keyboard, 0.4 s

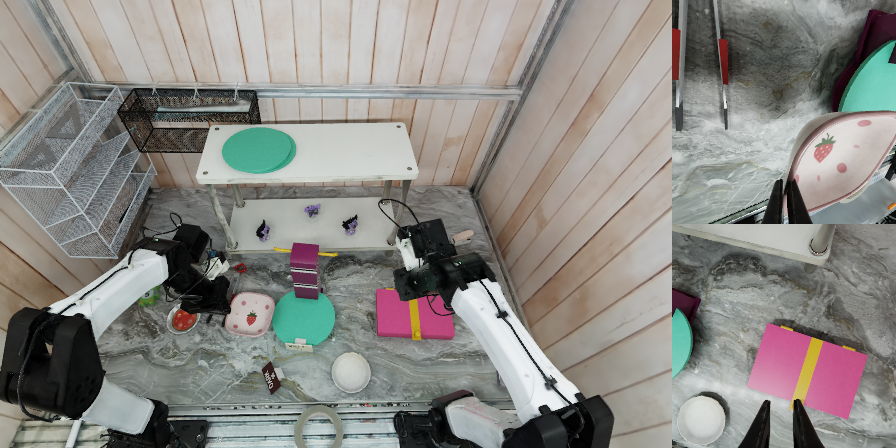R 171 691 392, -11 89 44, 97 -1 26, 17. L -252 774 363, 38 93 -4, 93 -38 1, 3. Camera 882, 1 78 63, 100 -1 0

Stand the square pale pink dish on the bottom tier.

L> d44 f5 w5 e3 x3
